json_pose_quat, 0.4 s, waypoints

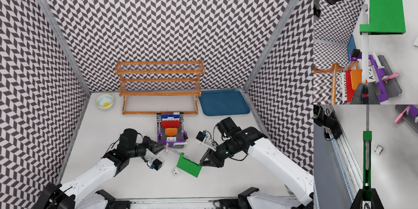R 150 -121 164, -13 65 -75, 74 -44 -51, 14. L 231 55 155, 30 -86 -40, -45 24 -86, 10. Camera -104 64 875, 64 1 -77, -1 -100 -2
{"right": {"position": [0.150, -0.121, 0.164], "rotation": [0.342, -0.845, -0.401, -0.083], "gripper": 0.014}, "left": {"position": [0.231, 0.055, 0.155], "rotation": [0.003, 0.281, -0.788, 0.548], "gripper": 0.010}}

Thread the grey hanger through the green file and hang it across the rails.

{"right": {"gripper": 0.000}, "left": {"position": [0.226, 0.042, 0.158], "rotation": [-0.003, 0.281, -0.787, 0.549], "gripper": 0.000}}
